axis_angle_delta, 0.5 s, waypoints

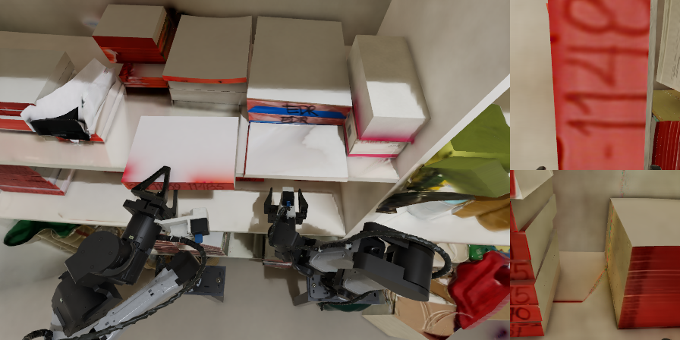R 243 -46 145, 99 -2 -10, -2 -100 4, 82. L 139 216 408, 97 -23 -1, -1 0 -100, 59. Camera -96 39 887, 48 1 -87, 5 -100 1

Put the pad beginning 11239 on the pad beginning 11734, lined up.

right position: -1.0 -3.3 -0.1; rotation: 0.48 -0.20 -0.85 4.1; gripper: 8.3
left position: 0.2 -0.1 0.1; rotation: -0.15 -0.83 0.54 0.2; gripper: 5.8
